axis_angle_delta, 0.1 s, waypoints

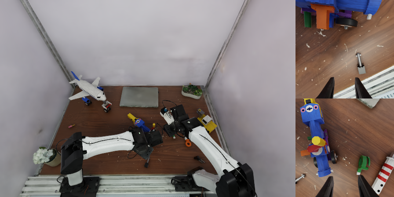R 265 -177 153, 41 28 -87, 57 -82 0, 40. L 148 -35 99, 17 -5 -98, -58 -81 -6, 35. Camera -120 -53 896, 63 -1 -78, -1 -100 1

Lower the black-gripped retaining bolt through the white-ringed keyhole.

right position: 0.0 -0.1 -0.1; rotation: 0.55 0.52 0.65 0.1; gripper: 4.0
left position: -1.3 -2.0 -2.3; rotation: -0.30 0.05 0.95 9.8; gripper: 3.5
